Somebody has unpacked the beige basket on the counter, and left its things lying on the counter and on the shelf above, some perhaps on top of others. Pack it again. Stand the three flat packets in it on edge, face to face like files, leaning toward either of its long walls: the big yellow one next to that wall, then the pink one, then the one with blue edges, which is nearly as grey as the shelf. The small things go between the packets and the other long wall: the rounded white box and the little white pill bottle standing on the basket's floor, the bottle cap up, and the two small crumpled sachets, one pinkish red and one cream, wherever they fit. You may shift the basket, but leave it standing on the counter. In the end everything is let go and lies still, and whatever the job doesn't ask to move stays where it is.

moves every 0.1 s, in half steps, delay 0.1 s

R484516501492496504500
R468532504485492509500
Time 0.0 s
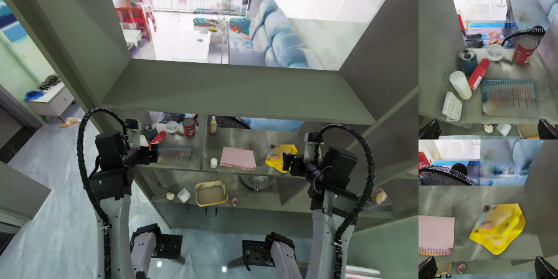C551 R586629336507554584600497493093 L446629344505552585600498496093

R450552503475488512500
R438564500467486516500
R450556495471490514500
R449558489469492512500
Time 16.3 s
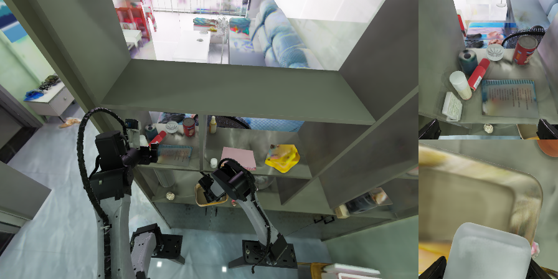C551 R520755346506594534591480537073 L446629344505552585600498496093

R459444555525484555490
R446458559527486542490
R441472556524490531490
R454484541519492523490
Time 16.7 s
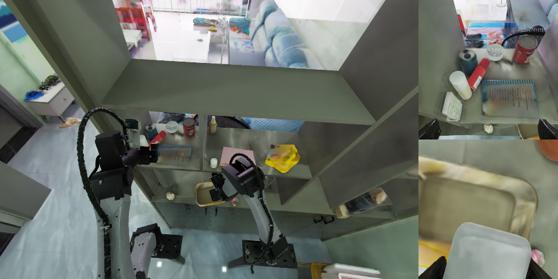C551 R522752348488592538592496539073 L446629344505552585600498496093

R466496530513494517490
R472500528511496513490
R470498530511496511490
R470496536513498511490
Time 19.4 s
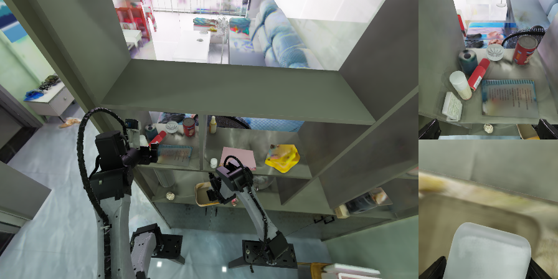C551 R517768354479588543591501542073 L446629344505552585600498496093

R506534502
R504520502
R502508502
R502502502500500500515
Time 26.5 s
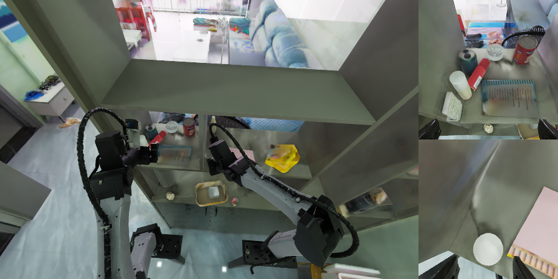C551 R513668350477578558594501535052 L446629344505552585600498496093

R500494502
R500496502
R498496502
hold
hold
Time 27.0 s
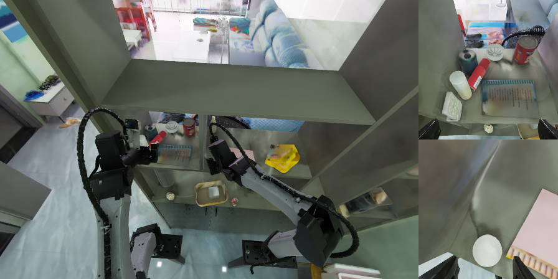C551 R513668351477578558594501535052 L446629344505552585600498496093

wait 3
R500510504
R499518512502502500500
R499526516
R499530514
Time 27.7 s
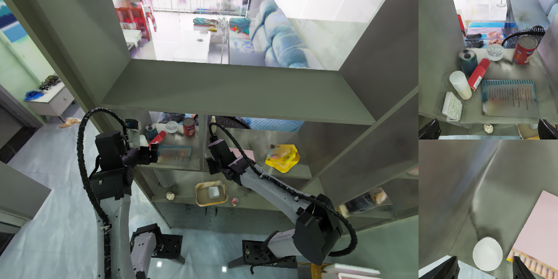C551 R512668351477578559594501535052 L446629344505552585600498496093

R500528508
R504532502
R504532500
R506534498
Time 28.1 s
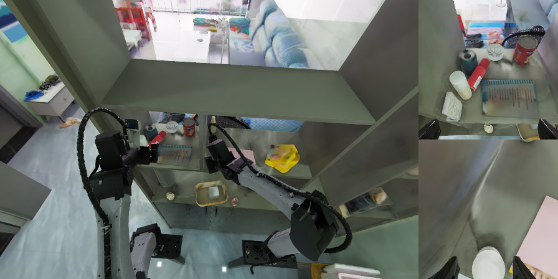C551 R511670354477577560594501534052 L446629344505552585600498496093

R506536498
R508536496
R508532496
R508526496
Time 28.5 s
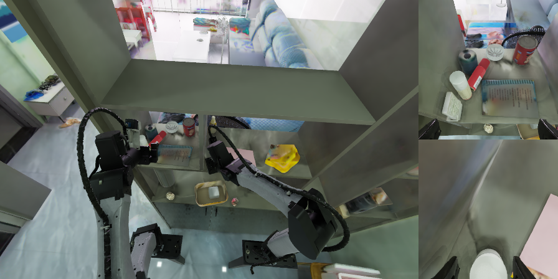C551 R511673354477577560594501534052 L446629344505552585600498496093

R506520496
R508518494
R508520494
R508518494
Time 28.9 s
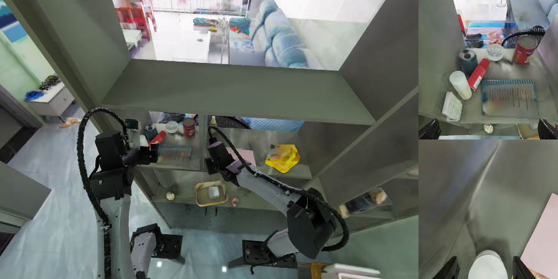C551 R511674354477577560594501534052 L446629344505552585600498496093

R504510496
hold
hold
hold
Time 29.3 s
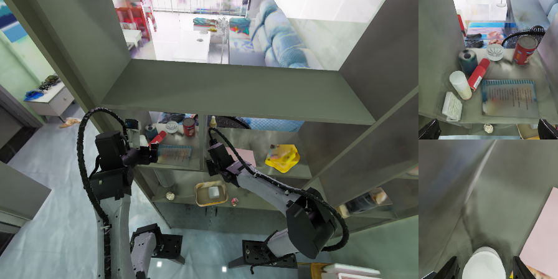C551 R512676354478577560594501534052 L446629344505552585600498496093

R500500498498500500460
R500500498498500500460
R500500498498500500479
R500500500500500500483
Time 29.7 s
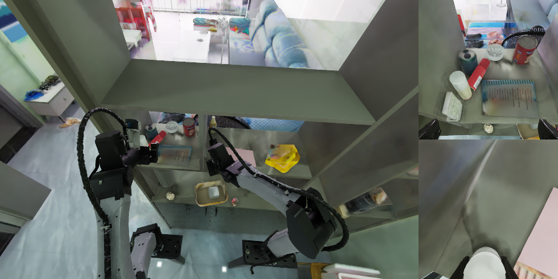C551 R512676354478577560594501534030 L446629344505552585600498496093

R500500498498500500483
R500500498498500500483
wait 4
R502466494500500500490
R503434490502500502490
R510430463496498502490
R512432439494498506490
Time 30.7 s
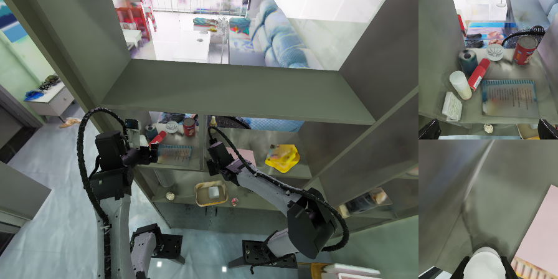C551 R513674353479579558594500534030 L446629344505552585600498496093

R513470421490496507490
R511506417488496507490
R509544413484494507490
R505568422484492501490
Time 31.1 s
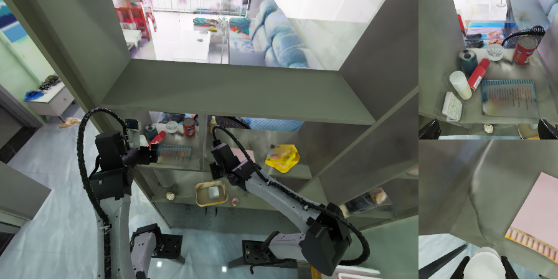C551 R516670343477581554594503535030 L446629344505552585600498496093

R498568434488488501490
R489562447494486502490
R486532469500490506490
R481530477504486506490
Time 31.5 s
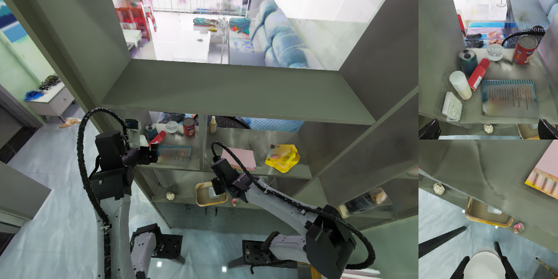C551 R518684332480588543592502539030 L446629344505552585600498496093

R473534482508482505490
R472556474506476502490
R477548477504478500490
R469552484506476498490
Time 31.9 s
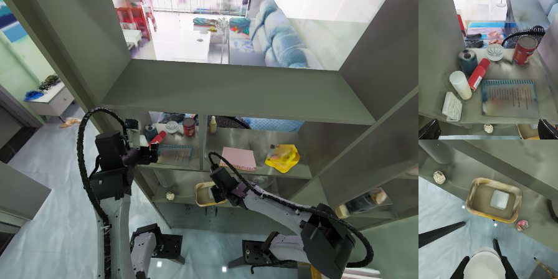C551 R517693327478589541589501545030 L446629344505552585600498496093

R461556488508472498490
R457568485508468496490
R457574493508470496490
R452572503512474499490
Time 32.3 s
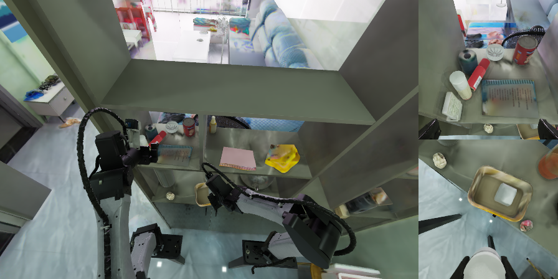C551 R514704323479591536583497556030 L446629344505552585600498496093

R451558511512478503490
R451556521514484507490
R450554533515492509490
R456544535515496509490
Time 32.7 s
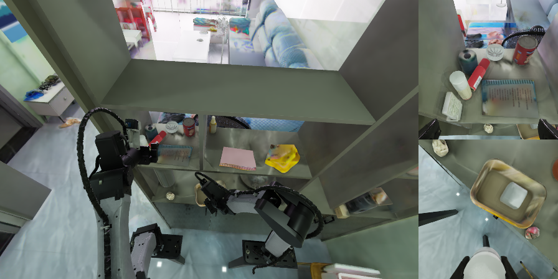C551 R510717324478591535577494563030 L446629344505552585600498496093

R459544543515500511490
R451538557519506515490
R452530561519508515490
R456536565519512515490
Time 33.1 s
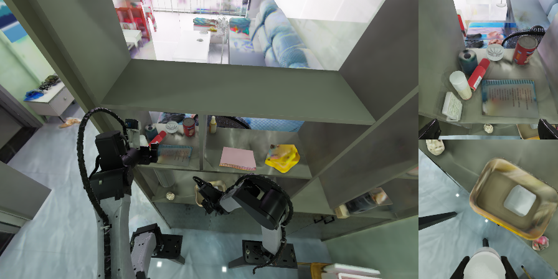C551 R507729327478591536577494563030 L446629344505552585600498496093

R462538568519516517490
R468536568519516517490
R472538572519518517490
R473538576519520519490
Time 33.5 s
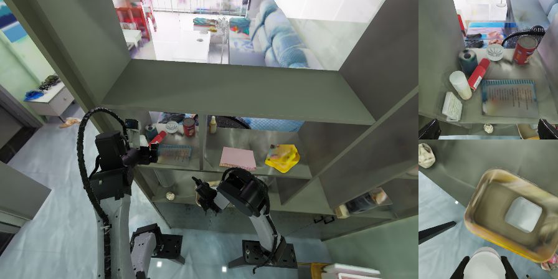C551 R503738334477588541581494558030 L446629344505552585600498496093

R469536580519520519490
R473534584519520521490
R477526582519518519490
R479520575519516519490
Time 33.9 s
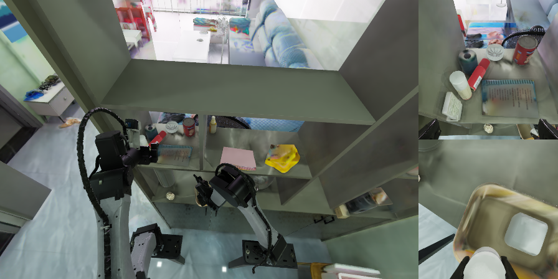C551 R500747344476585547586496551030 L446629344505552585600498496093

R484510559517514515490
R485508545515510513490
R486510537513508509490
R488512533510506507490
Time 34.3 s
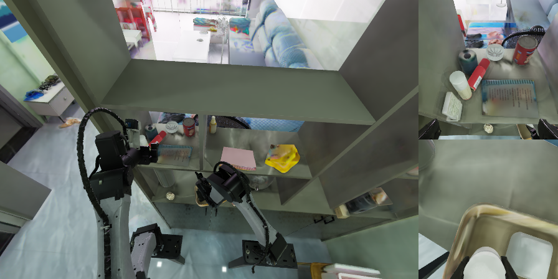C551 R498752352474581552589499546030 L446629344505552585600498496093

R492512529508506507490
R496508524508506505490
R495502520506504506490
R495504518506504506490
